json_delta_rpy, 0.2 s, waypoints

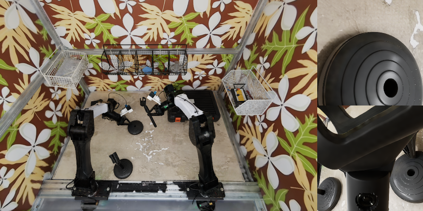R 382 -2 186, -21 87 -46, 81 -11 -58, 15. L 402 153 34, -9 -73 -67, -77 -38 52, 0. Camera -101 -70 889, 62 2 -79, 1 -100 -2

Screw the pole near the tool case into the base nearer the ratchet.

{"right": {"position": {"x": 8.2, "y": 28.9, "z": 0.4}, "rotation": {"roll": 12.1, "pitch": -10.0, "yaw": 7.1}, "grip": 0.00}, "left": {"position": {"x": -11.1, "y": 8.0, "z": -26.5}, "rotation": {"roll": 4.3, "pitch": 3.2, "yaw": -0.4}}}
